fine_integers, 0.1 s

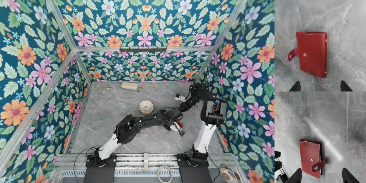R 341 -294 88, -19 52 -83, 57 -63 -53, 60. L 227 -200 80, 17 -42 -89, -60 67 -44, 59. Camera -110 62 911, 62 0 -78, 0 -100 0
34147,-29366,8836,-24103,-8390,129,5955,22675,-20049,8029,-10368,28549,-7348,5904

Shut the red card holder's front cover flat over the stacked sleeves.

34113,-29480,9339,-24348,-8436,-139,5968,21649,-19839,11693,-10352,28574,-7958,6010
